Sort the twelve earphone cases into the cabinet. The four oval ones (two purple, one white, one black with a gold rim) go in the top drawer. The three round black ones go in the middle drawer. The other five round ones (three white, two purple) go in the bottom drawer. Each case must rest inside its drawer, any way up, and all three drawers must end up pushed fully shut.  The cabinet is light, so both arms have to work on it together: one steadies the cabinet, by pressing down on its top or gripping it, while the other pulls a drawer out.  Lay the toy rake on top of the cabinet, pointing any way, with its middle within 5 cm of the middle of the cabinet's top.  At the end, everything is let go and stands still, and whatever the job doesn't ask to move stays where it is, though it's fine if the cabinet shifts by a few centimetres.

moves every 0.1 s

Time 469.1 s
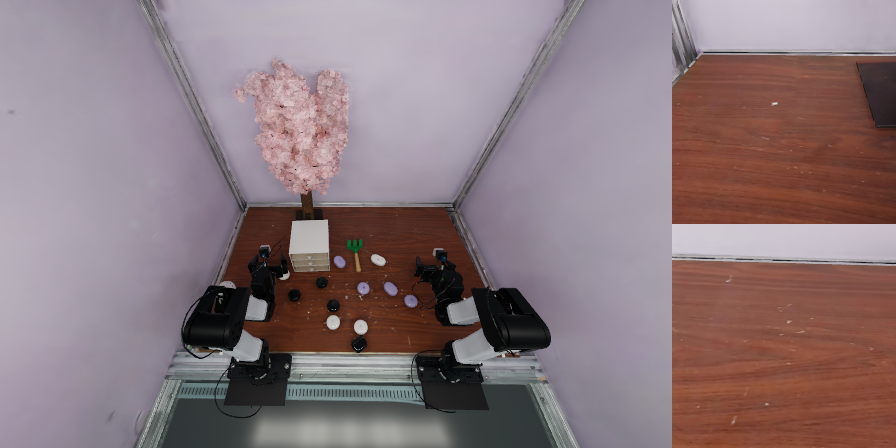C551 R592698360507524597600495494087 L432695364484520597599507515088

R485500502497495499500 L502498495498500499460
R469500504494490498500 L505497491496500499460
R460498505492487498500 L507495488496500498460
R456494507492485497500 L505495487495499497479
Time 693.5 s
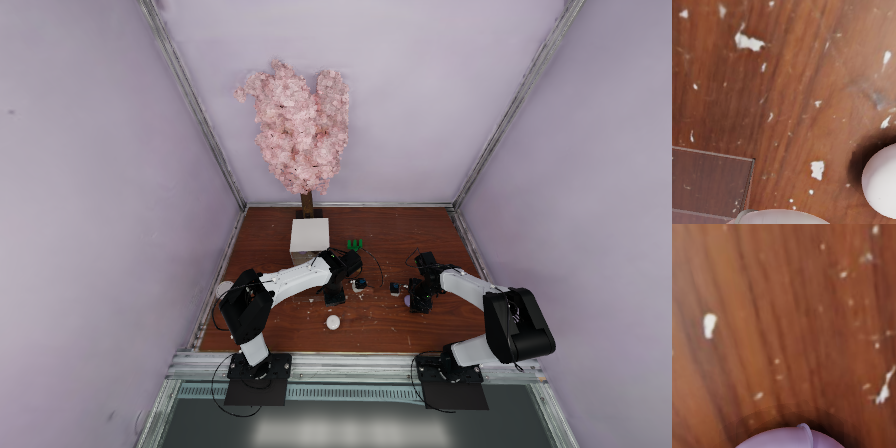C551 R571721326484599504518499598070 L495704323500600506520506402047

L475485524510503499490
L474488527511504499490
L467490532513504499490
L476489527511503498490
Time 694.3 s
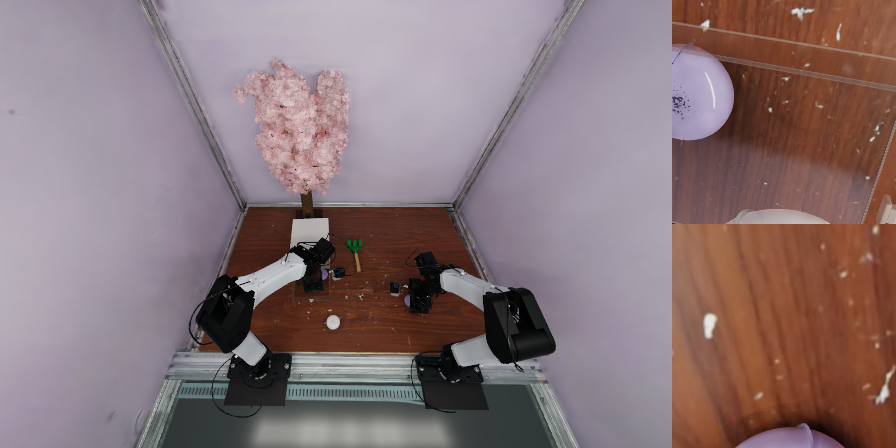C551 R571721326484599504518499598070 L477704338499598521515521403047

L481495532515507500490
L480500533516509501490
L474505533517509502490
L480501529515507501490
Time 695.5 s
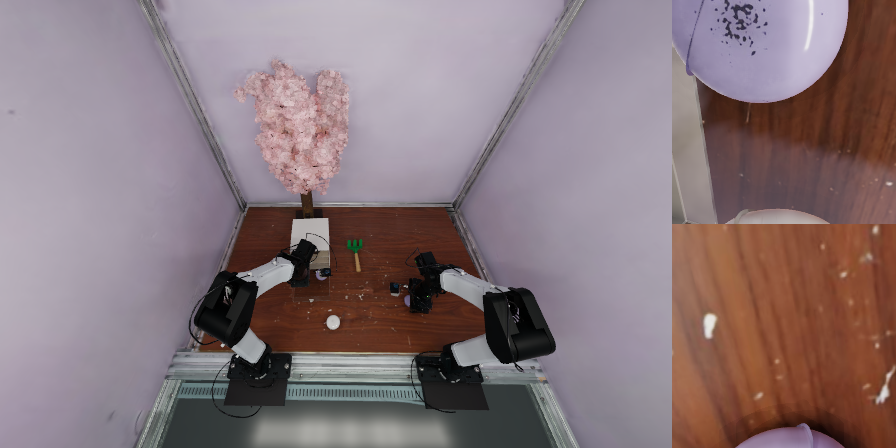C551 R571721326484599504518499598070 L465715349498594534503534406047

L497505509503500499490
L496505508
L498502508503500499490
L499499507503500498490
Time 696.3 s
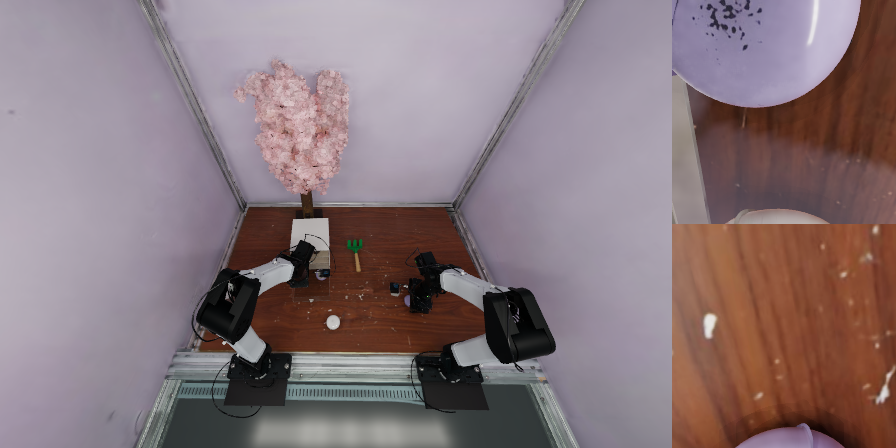C551 R571721326484599504518499598070 L464717350498594535503535406047

L500497505
L500497505
L500497505
L500497505
L500497505
L500497505
L500497504
L501497503
L501498501
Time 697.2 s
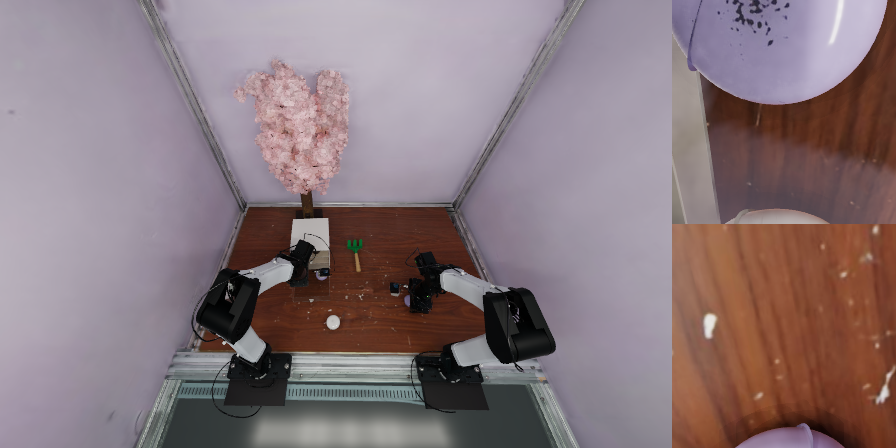C551 R571721326484599504518499598070 L463717351498593536504536407047

L501498501
L501498501
L501498501
L501498501
L501498500
L501498501
L501498501
L501498501
L501498500
R500500500500500500493 L501498501500500499514
R500500500500500500493 L501498501500500499506
R500499500500500500486 L500486494498500500500
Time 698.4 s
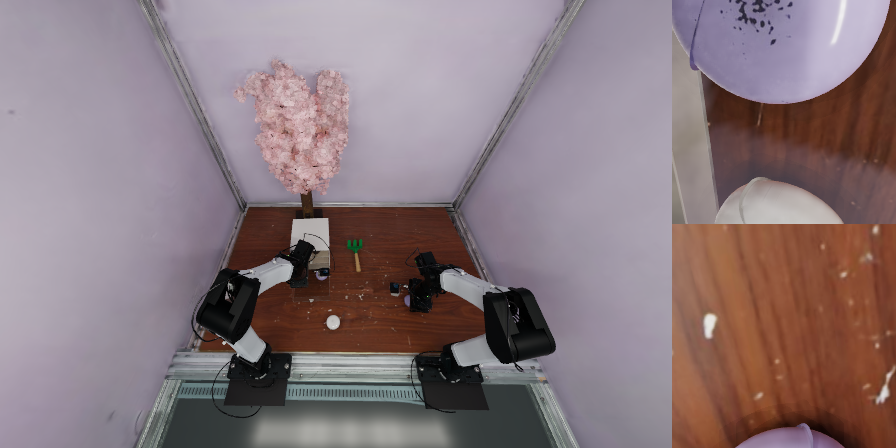C551 R571721326484599504518499598062 L463717351498593536504536407055

R500499500500500500486 L499474487496501500500
R499499500500500500486 L497462484496501499500
R500499500500500500486 L496453486497501498500
R500499500500500500486 L489455486495501498500
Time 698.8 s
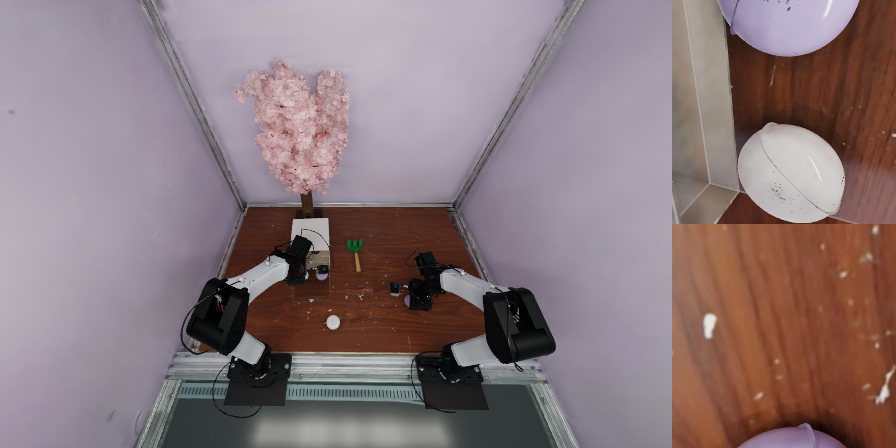C551 R571721326484599504518499598049 L462707349500594535504535406053

R500499500500500500486 L482459486493501498500
R493486502500500499493 L479467486492501498500
R485473504501499497493 L480472487492502498500
R480463506502499496493 L483475488492503498500
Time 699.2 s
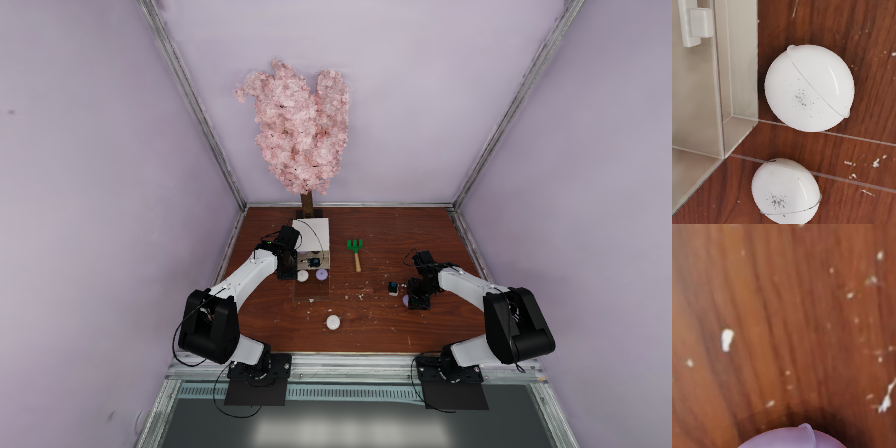C551 R568718326484599502517500599049 L455697348501595531507530405053

R474462511504499496490 L484477491493504498500
R471468510504501496490 L485477493494504497500
R467474509503501496490 L485477494494504497500
R477482507502502496490 L490482493495504497500
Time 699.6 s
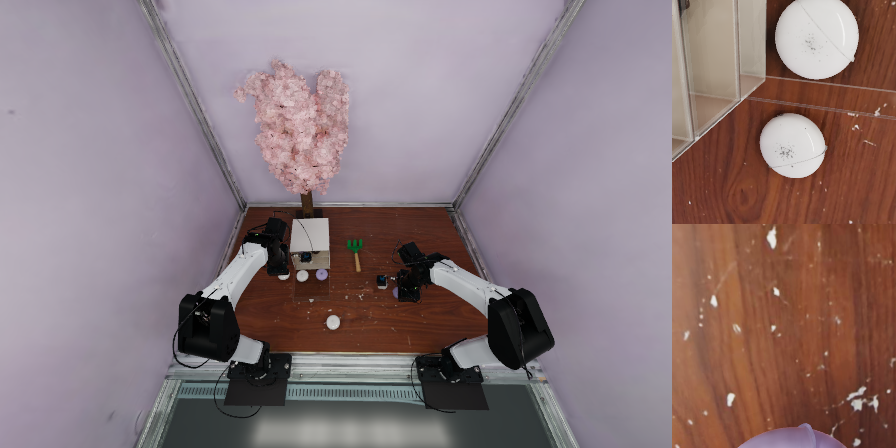C551 R557708329486599506513496599049 L449690349503596527507527404053

R475486507502503496490 L490485496495504497500
R472487507503502496490 L488488497494504497500
R462485509504501496490 L484486502493503497500
R472487510504502498490 L489489501494503498500
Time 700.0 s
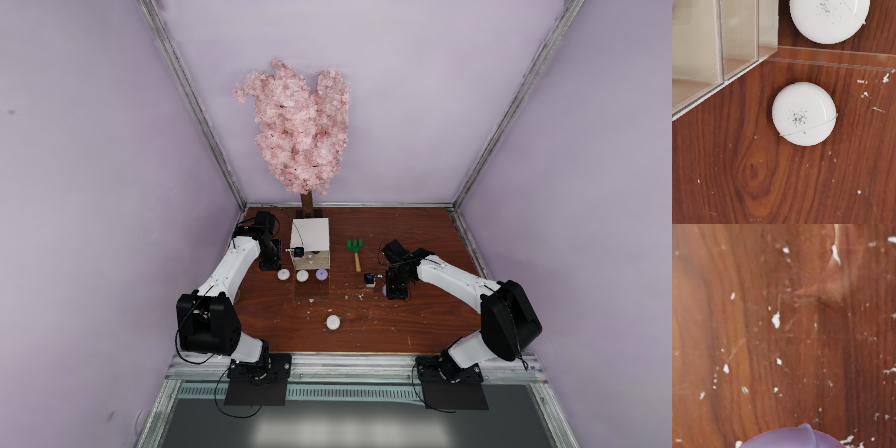C551 R546705330488599506511495599049 L443686351505597525507524403053

R472488510504502498490 L490490500494504497500
R470489508504502498490 L489491499493504497500
R459488509505500498490 L484489502493503497500
R468489508505500499490 L490492501494503497500
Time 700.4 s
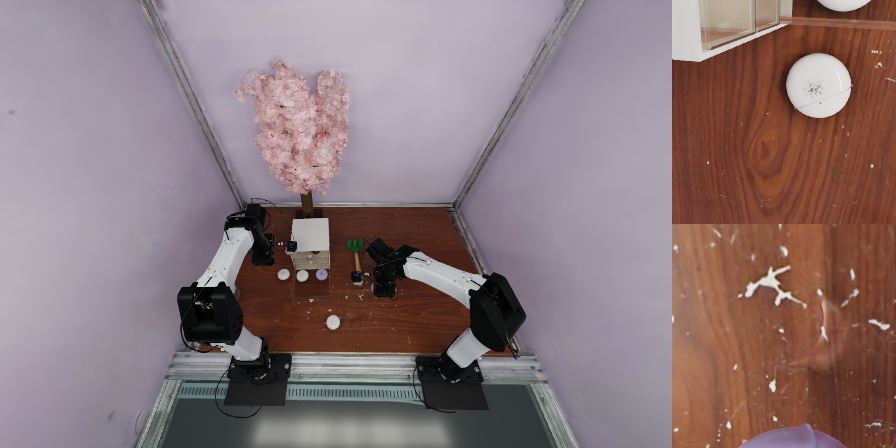C551 R536703331489599508510493599049 L438684354506597522507521403053

R469490509505501499490 L491493501494504497500
R468491509505501499490 L490493501493504496500
R458490510506500500490 L485491506493503496500
R467492509505500500490 L490493503494503496500
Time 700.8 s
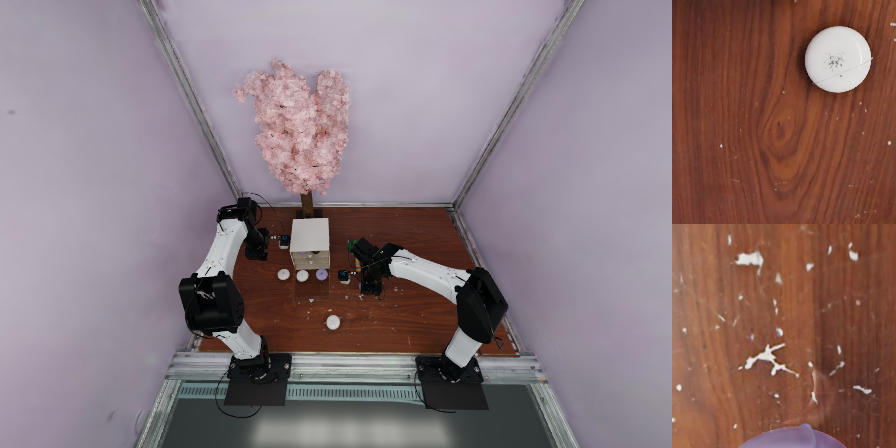C551 R524701333489599510509491599049 L432681358508598519507518402053

R468492509505500501490 L492496502494504496500
R465493510506500501490 L493498502493504496500
R456493510506499501490 L489499506493503496500
R465494508506499501490 L493500503494503496500
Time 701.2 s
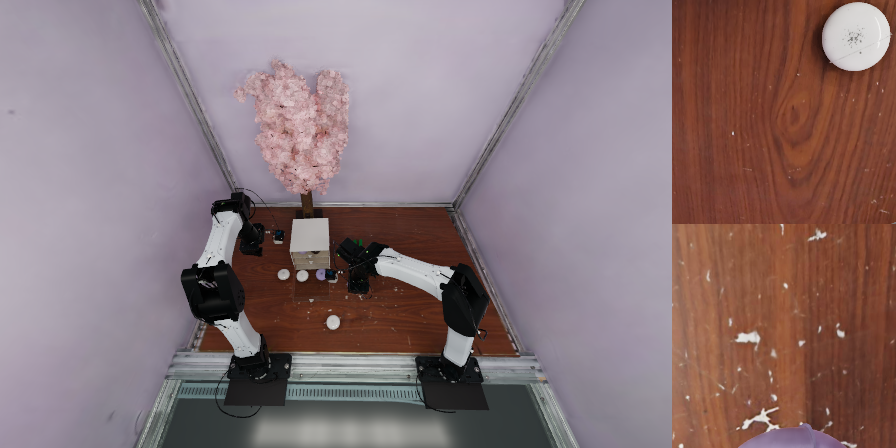C551 R513701334488599512507489599049 L428681362510598515505515401053

R466495510506500501490 L494502502493503496500
R465496511506500502490 L495502504493503496500
R455496513507499503490 L492503509493503495500
R464497510506499503490 L495504504493502496500
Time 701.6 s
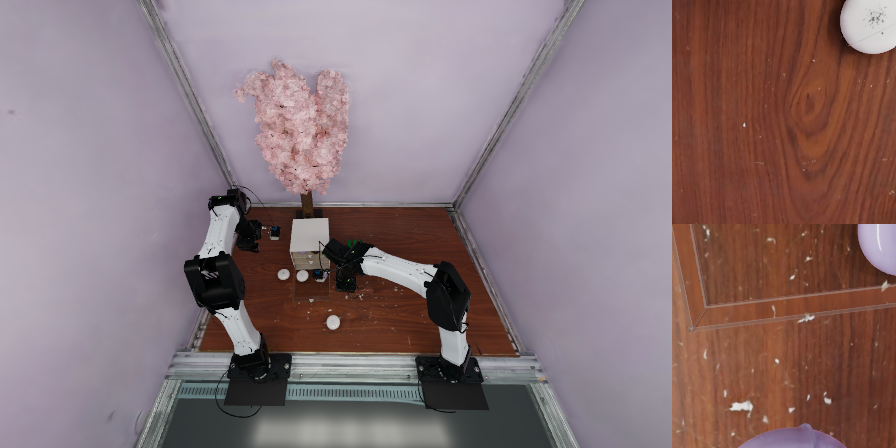C551 R503701336486598514505487599049 L424682366511599512504512401053

R464499511506499503490 L499508502492502495500
R462499514507499504490 L502512502492503495500
R454500517508498505490 L501516507492503495500
R464500512507498504490 L501514503493502495500
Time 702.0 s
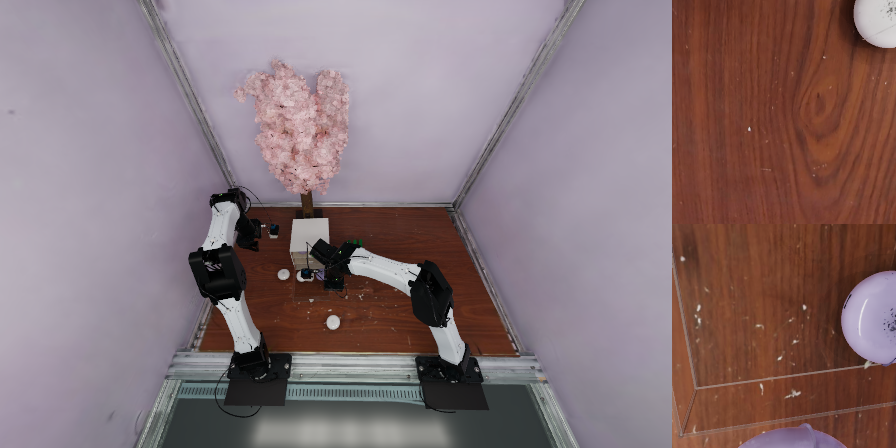C551 R492703338483597516503485599049 L422687370513599507503507400053

R464503514507498504490 L502511501494501496500
R462505517507498505490 L503507500495501496500
R457507520508498506490 L503506502495501496500
R464507516508498505490 L504507501495501496500
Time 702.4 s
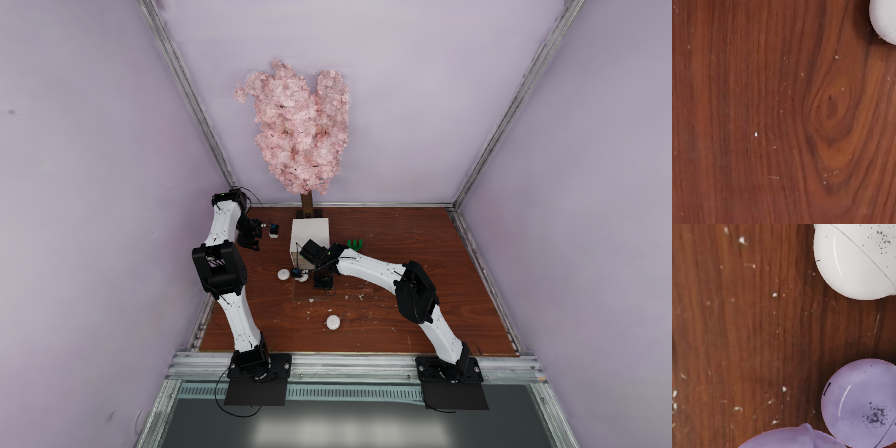C551 R482707341480596518501482598049 L421690373515599505502505400053

R473510512507498505490 L504507498495501496500
R479510511507498505490 L504505495495501497500
R481510511507498505490 L504502496496501497500
R484512510506498504490 L504502496497501497500
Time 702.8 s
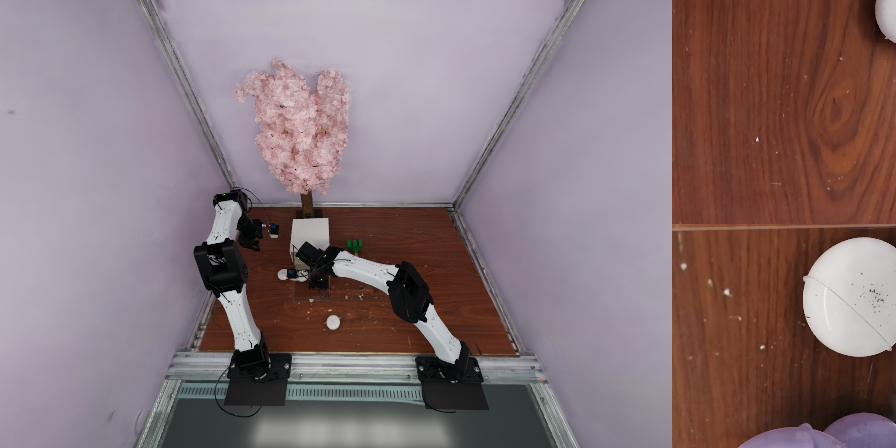C551 R478710343477595520501480598049 L421692373515599504502504400053

R487515508505498502490 L504502496497501497500
R489514507505498501490 L504502496497500497500
R490512506505498502490 L504503496496500497500
R490510505505498502490 L504503497496500497500
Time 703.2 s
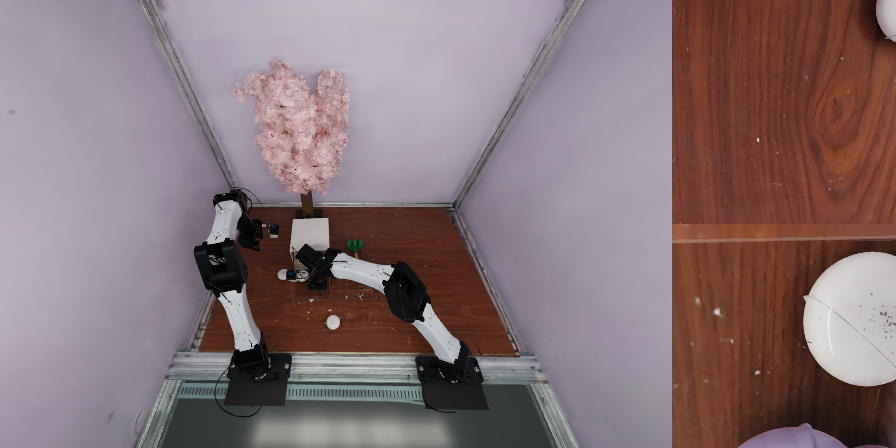C551 R476714344476595521501479598049 L421692374515599504502504400053

R490510505505498502490 L504504497496500497500
R489509506505498502490 L504503497497500498500
R490507505504498501490 L504501496497500498500
R492506504504499501490 L504501496497500498500
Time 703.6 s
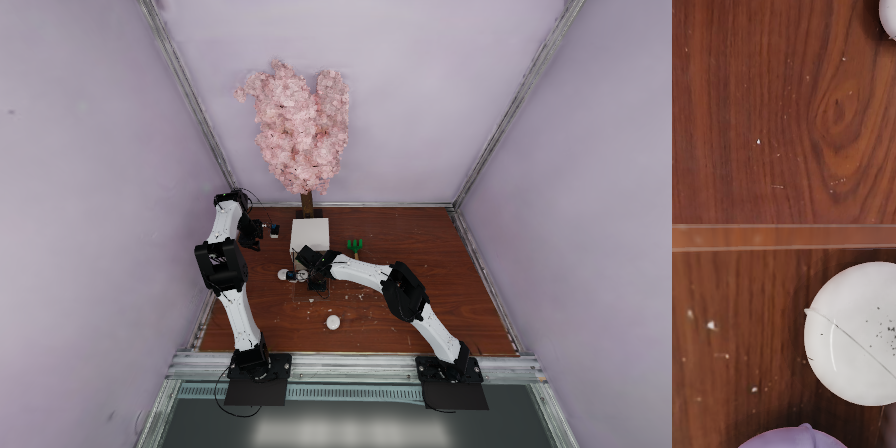C551 R475717345475594521501478598049 L421693374515599503502503400053

R493503503504499501490 L504501496497500498500
R493500504504499501490 L504501496497500498500
R493500503504499501490 L504501496497500498500
R493500503504499501490 L504501496497500498500
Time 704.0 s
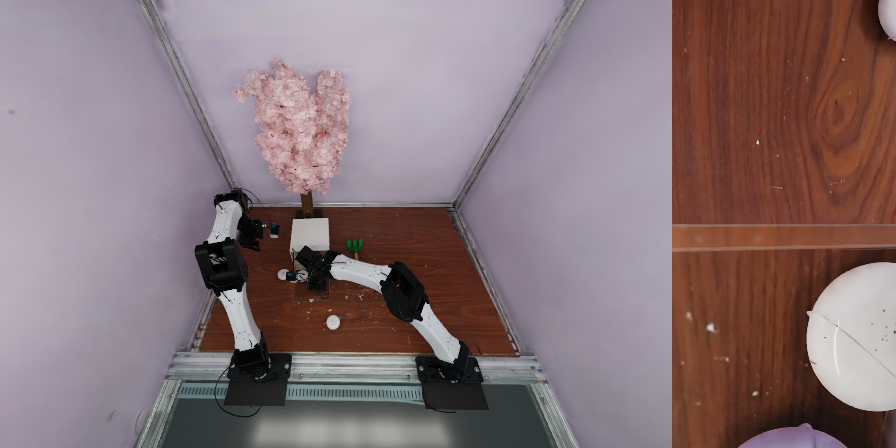C551 R475717345475594521501478598049 L421693374516599503502503400053

R493500503504499501490 L504500496498500498500
R493500503504499501490 L504499497
R494500503504499501490 L503499498
R494500503504499501490 L502499498
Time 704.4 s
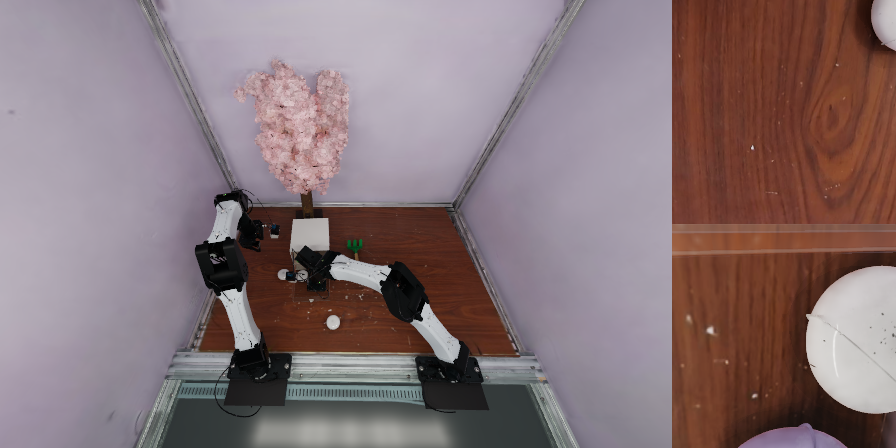C551 R475717345475594522500478597049 L422693373517599502502501400053

R495501503503499501490 L502499498
R496501503503499500490 L502499498
R497501503 L502499498
R497501503 L502499498
R496501503 L502499498
R496501503 L501499498
R497501503 L501499498
R496501503
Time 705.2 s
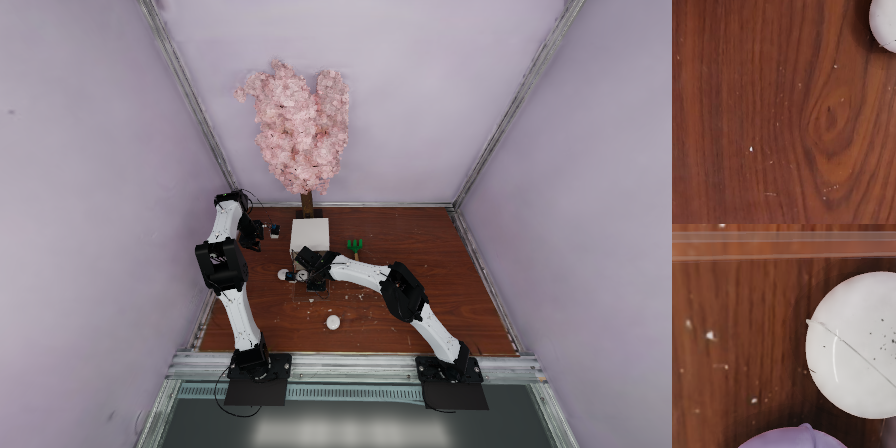C551 R475717345475594522500477597049 L422693373517598501502501400053

R496500503
R496500503
R496500503
R496500503503499500514 L508502493499501499515
R496500503503499500506 L515505487498502499515
R500486500501500499500 L517505484499502499509
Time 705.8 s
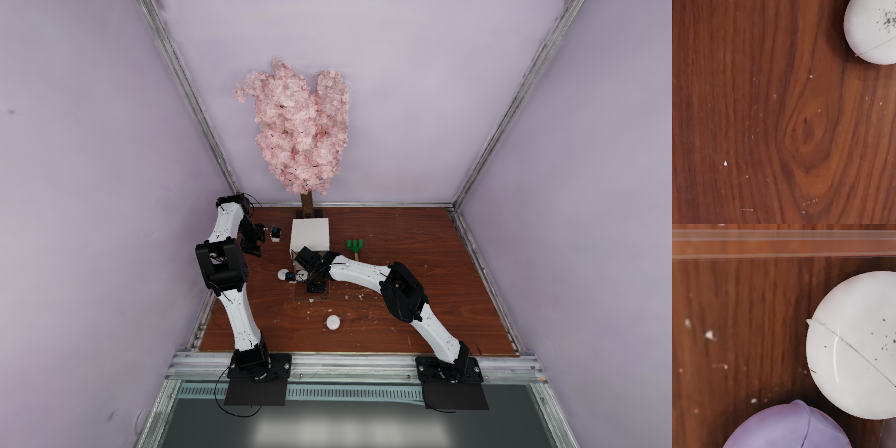C551 R475717345475594523500477597056 L424696369519598496501495400067

R503471497499502498500 L519499489503503500500
R506461496498502498500 L516494495505502500500
R512457488497503498500 L515495495506502500500
R519459478496504498500 L515497494505502500500
